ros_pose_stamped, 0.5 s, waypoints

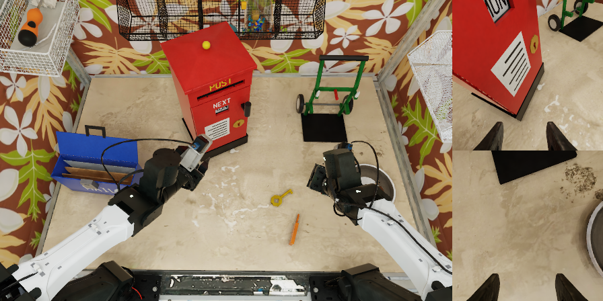R 298 -259 84, 56 -5 -83, -30 -94 -15, 55. L 321 94 180, 75 -43 -50, -59 -77 -22, 45. Camera -5 10 855, 45 2 -89, 1 -100 -2
right_pose: {position: {x: 0.2977, y: -0.2594, z: 0.0839}, orientation: {x: -0.942, y: 0.168, z: -0.291, w: 0.026}}
right_gripper: {position: 0.0550}
left_pose: {position: {x: 0.3213, y: 0.0936, z: 0.1798}, orientation: {x: 0.801, y: -0.329, z: 0.495, w: 0.067}}
left_gripper: {position: 0.0453}

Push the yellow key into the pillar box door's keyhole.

right_pose: {position: {x: 0.2462, y: -0.1239, z: 0.0789}, orientation: {x: -0.850, y: 0.442, z: -0.256, w: -0.131}}
right_gripper: {position: 0.0545}
left_pose: {position: {x: 0.3213, y: 0.0936, z: 0.1797}, orientation: {x: 0.801, y: -0.329, z: 0.495, w: 0.067}}
left_gripper: {position: 0.0451}
